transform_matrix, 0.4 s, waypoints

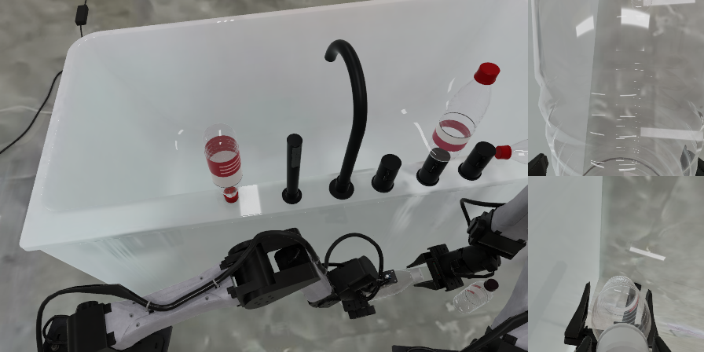R 259 -315 379, 0 57 -82, -91 -35 -24, 39. L 242 -204 300, 28 -56 -78, -95 -28 -14, 91. Camera -84 -4 1285, 56 8 -83, 9 -100 -4
right matrix: 0.418 -0.908 -0.002 0.259 -0.748 -0.345 0.567 -0.315 -0.516 -0.236 -0.824 0.379; gripper: 0.039
left matrix: 0.136 -0.950 0.280 0.242 -0.783 -0.276 -0.558 -0.204 0.607 -0.143 -0.781 0.300; gripper: 0.091

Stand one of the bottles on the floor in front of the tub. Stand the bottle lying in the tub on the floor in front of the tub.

right matrix: 0.422 -0.907 0.004 0.262 -0.753 -0.348 0.558 -0.317 -0.505 -0.238 -0.830 0.379; gripper: 0.031
left matrix: 0.136 -0.950 0.280 0.222 -0.783 -0.276 -0.558 -0.163 0.607 -0.143 -0.781 0.360
